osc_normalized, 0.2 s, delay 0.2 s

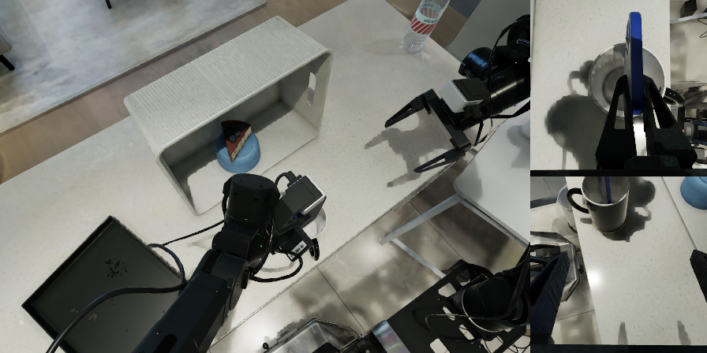R 304 -325 228, 17 83 -53, 98 -19 1, 95. L 300 -113 165, 8 -74 -67, -99 -11 0, 9. Camera 193 34 724, 34 -21 -92, -52 -85 0

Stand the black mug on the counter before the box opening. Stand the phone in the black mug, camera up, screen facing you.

[0.000, 0.000, 0.000, 0.000, 0.000, 0.000, -0.88, -0.001, 0.000, -0.008, 0.000, 0.000, 0.000, 1.00]
